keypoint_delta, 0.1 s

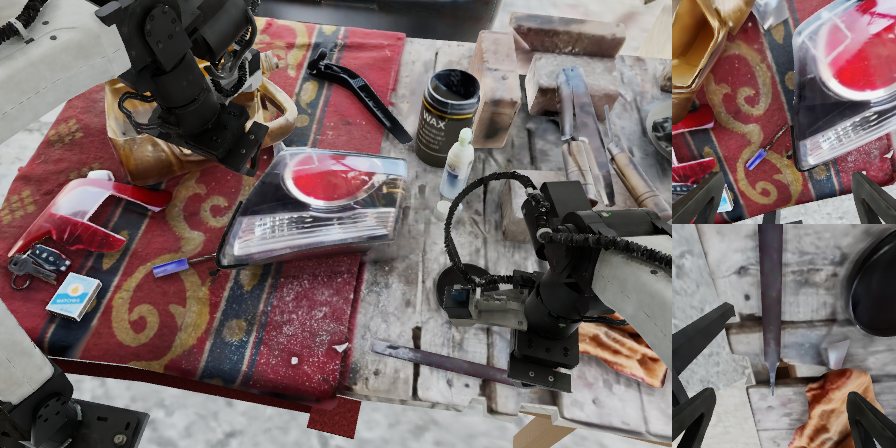R 237 617 255, -1 100 2, 24 -2 97, 93. L -149 493 464, 11 97 22, 88 1 -47, 93. Camera 696, 0 81 58, 100 0 0

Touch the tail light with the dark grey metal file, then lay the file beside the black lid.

R499487494497498491497502501 L500500500504500498496500502
